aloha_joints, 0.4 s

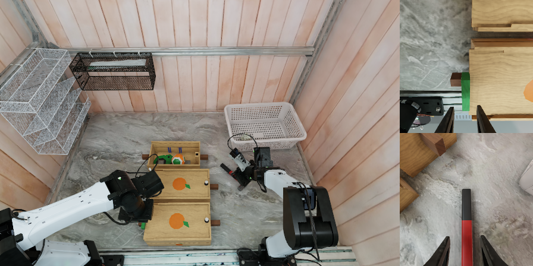R joints 1 87 40 -11 -25 -34, 336 -231 51, 48 43 -77, 66 -75 -1, 38. L joints -54 76 62 -75 -1 -54, 126 132 123, 1 -1 -100, -2 -100 1, 25. Camera -119 -62 882, 63 -1 -77, -2 -100 0
[-0.950, 1.325, 1.078, -1.301, -0.011, -0.935, 0.26, 0.014, 1.512, 0.698, -0.193, -0.435, -0.587, 0.40]

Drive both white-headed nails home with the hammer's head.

[-0.950, 1.325, 1.078, -1.301, -0.011, -0.935, 0.28, 0.017, 1.572, 0.669, -0.091, -0.428, -0.576, 0.41]
